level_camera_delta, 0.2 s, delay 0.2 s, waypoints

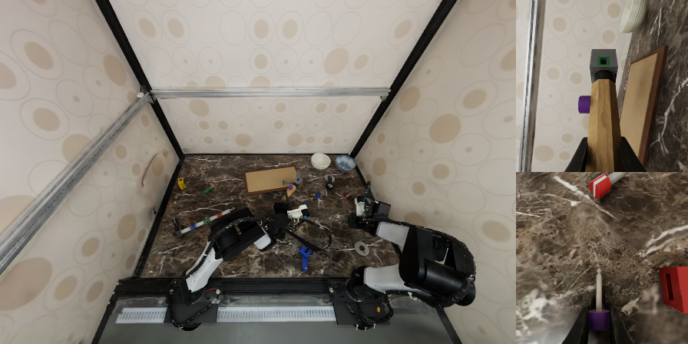R 466 785 346, 7 83 55, 99 1 -14, 17. L 128 688 413, 26 2 96, 20 98 -7, 28. Camera 799, 0 77 63, 100 0 0

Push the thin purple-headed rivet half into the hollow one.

R501481501497500501483 L500500500500500500472
